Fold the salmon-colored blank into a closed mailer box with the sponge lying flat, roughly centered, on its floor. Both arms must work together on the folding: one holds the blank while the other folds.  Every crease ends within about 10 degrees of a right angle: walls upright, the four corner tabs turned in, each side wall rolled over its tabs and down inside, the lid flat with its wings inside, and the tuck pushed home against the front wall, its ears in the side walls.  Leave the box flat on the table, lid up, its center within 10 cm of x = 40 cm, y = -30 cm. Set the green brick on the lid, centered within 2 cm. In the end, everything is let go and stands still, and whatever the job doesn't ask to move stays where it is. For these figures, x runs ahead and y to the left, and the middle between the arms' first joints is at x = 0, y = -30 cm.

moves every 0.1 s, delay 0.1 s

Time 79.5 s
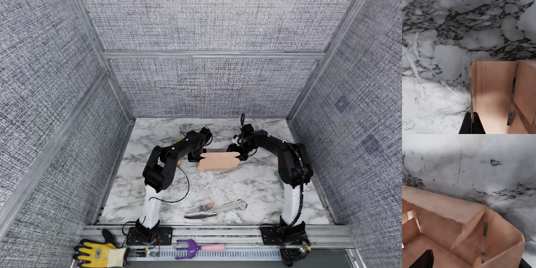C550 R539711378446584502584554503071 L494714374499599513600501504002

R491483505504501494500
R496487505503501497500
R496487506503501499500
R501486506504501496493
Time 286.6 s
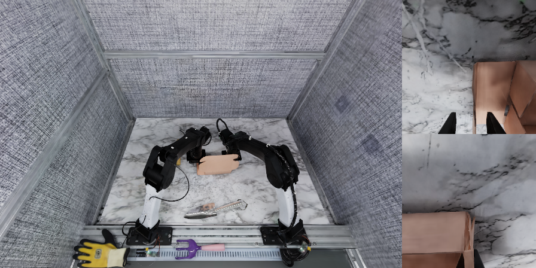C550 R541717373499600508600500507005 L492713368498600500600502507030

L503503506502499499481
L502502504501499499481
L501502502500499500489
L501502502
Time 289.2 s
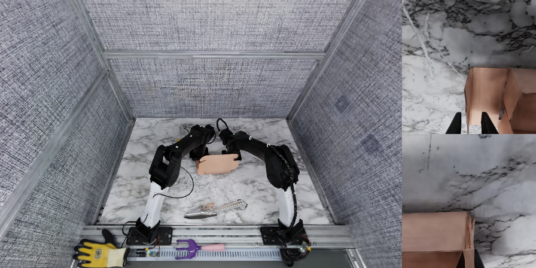C550 R541717373499600508600500506005 L494710371490599501599510508020

L501499497
L500499498500500501505
L499499498500500500505
L499500498
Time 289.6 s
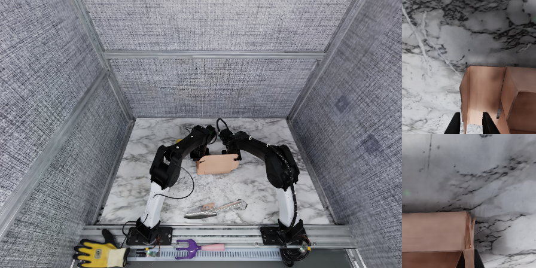C550 R541717373499600508600500506005 L495710371489599502599511508024

L499500498
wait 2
L499496499500500492510
L499491500501500484510
L503486502503500477520
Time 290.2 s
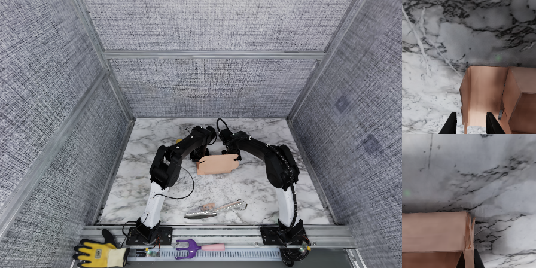C550 R541717373499600508600500506005 L495712368491600499599509508034

L507479509507500473515
L512481513509501471520
L516488512509502471512
L517494511508502470516
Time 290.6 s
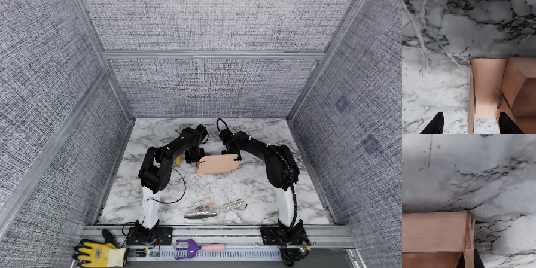C550 R541717373499600508600500506005 L493709368512599503599488511060

L516495512508502468511
L516493514510502468514
L517491516512502468509
L519489516512502468506
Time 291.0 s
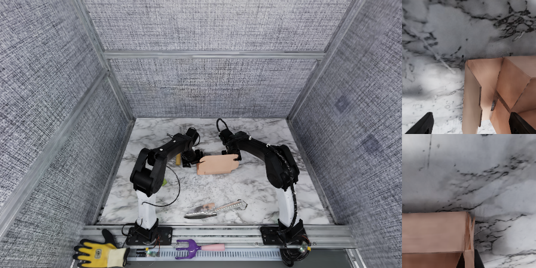C550 R541717373499600508600500506005 L494714367535594504593465514078

L519488516512503469500
L517485516511503475500
L516486515510503482500
L515491512508504488500
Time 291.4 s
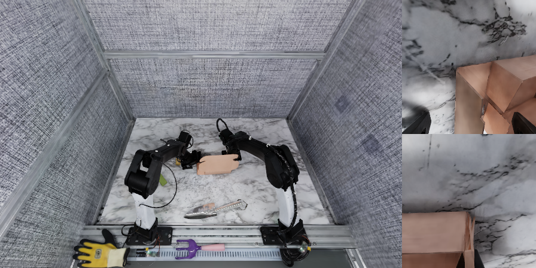C550 R541717373499600508600500506005 L496714369553584509583446513079

L511492509506503491500
L509493507505503492500
L507493506504503493500
L507493505503503494500
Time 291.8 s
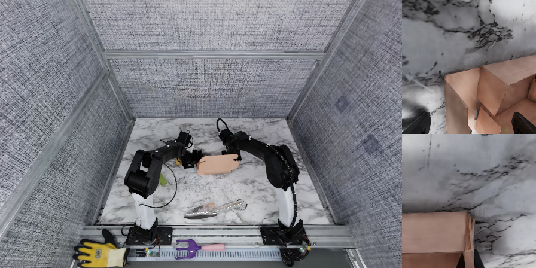C550 R541717373499600508600500506005 L498714370555583511582444511079

L506493506503503494500
L506494506503502495500
L505494506504502495500
L503496505503502497500
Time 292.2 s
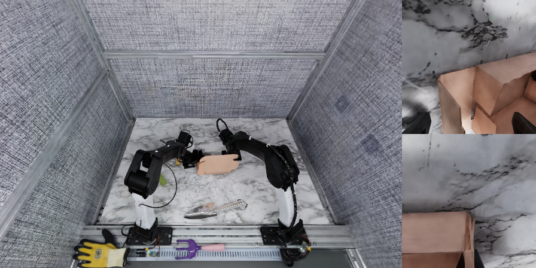C550 R541717373499600508600500506005 L499713370558581511580441510079

L501498504
hold
hold
hold
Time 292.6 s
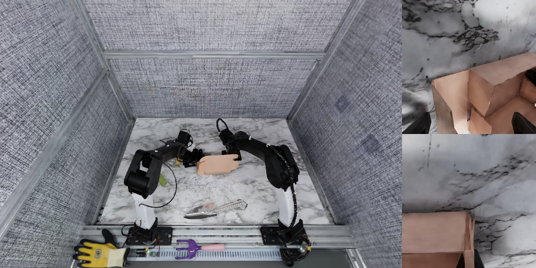C550 R541717373499600508600500506005 L499712371560579512579439508079

hold
L500503500
L500506499500501500500
L501506500
L501507499
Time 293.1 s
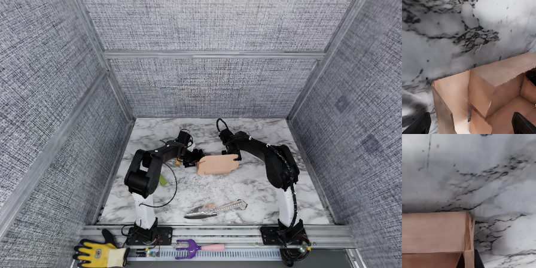C550 R541717373499600508600500506005 L499713371560579512579439507079

L504506498
L508504498
L508503498
L509503498
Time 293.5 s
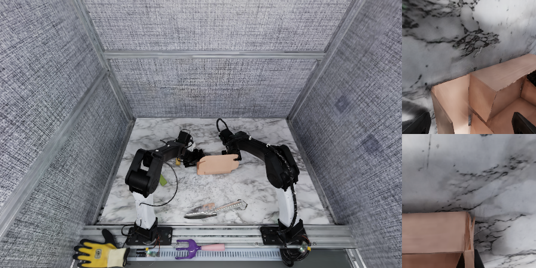C550 R541717373499600508600500506005 L500713372561579513579438506079

L511503498
L512503497
L512501497
L513499498
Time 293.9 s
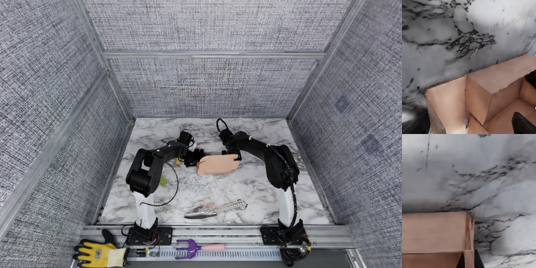C550 R541717373500600509600499506005 L501713372561578512578438506079

L512499498
L510499497
R498500499 L507499497
R498500499 L506499497
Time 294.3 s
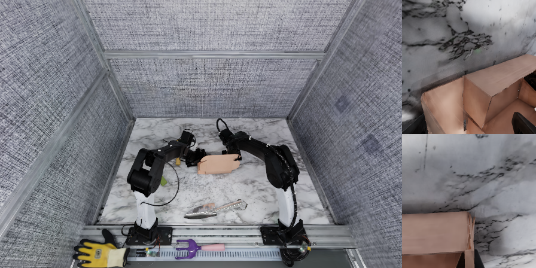C550 R542717373501600509600499506005 L503713372561579512579439506079

R498500499 L506499497
L506499497
L505499498
L503499499
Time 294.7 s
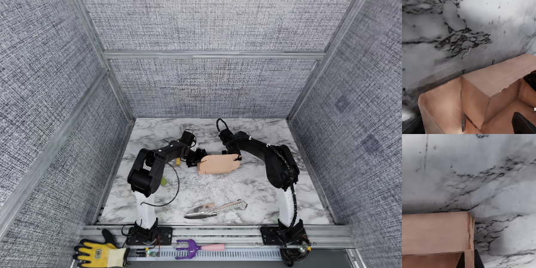C550 R542717373500600509600499506005 L504713372560579512579439506079

hold
L498501500
L498501500
hold
